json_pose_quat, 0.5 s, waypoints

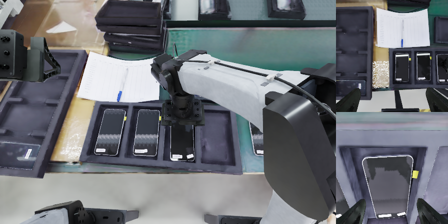R 288 -26 56, -2 -7 -100, 0 -100 7, 74. L 270 271 320, 47 -1 -88, 0 -100 1, 92. Camera 54 2 572, 47 4 -88, 5 -100 -2
{"right": {"position": [0.288, -0.026, 0.056], "rotation": [0.033, 0.999, -0.001, -0.012], "gripper": 0.074}, "left": {"position": [0.270, 0.271, 0.320], "rotation": [0.006, 0.970, 0.000, 0.243], "gripper": 0.092}}

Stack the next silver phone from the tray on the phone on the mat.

{"right": {"position": [0.291, -0.021, 0.056], "rotation": [0.035, 0.999, -0.005, -0.008]}, "left": {"position": [0.270, 0.271, 0.321]}}
